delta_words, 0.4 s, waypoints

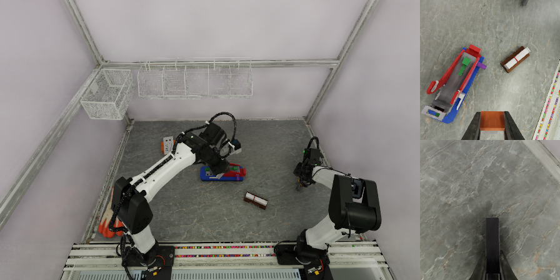R 469 856 470, 33 84 43, 81 -1 -59, 14. L 57 676 399, 52 85 10, 42 -15 -90, 25. Camera 881, -1 78 63, 100 1 0

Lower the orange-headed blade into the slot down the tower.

R left 2 up 1 away 2 tipaway 1 close 14 L left 11 up 36 away 43 tipaway 10 cw 12 tipright 20 close 25
